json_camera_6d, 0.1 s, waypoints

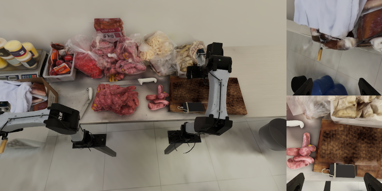R 299 -120 767, -1 2 100, 100 -6 1, 95. L -683 147 692, -55 6 83, 83 -5 55, 70. Camera 915, -1 -49 -87
{"right": {"position": [0.299, -0.120, 0.767], "rotation": [-0.059, -0.998, 0.017, 0.998, -0.058, 0.012], "gripper": 0.095}, "left": {"position": [-0.683, 0.147, 0.692], "rotation": [-0.076, -0.997, 0.025, 0.830, -0.050, 0.555], "gripper": 0.070}}

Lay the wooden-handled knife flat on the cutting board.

{"right": {"position": [0.299, -0.120, 0.767], "rotation": [-0.059, -0.998, 0.017, 0.998, -0.058, 0.012], "gripper": 0.095}, "left": {"position": [-0.803, 0.274, 0.768], "rotation": [0.155, -0.984, 0.091, 0.673, 0.173, 0.719], "gripper": 0.070}}
